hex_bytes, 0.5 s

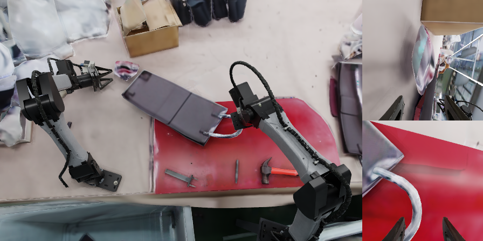R 228 768 308, 13 95 28, 96 -20 20, 49. L -350 829 565, 84 30 45, 23 -95 21, 54. Camera 884, -2 93 37, 100 2 0

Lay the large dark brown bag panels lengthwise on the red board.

7907B597280080080076B80080994E7F280E80E6CB
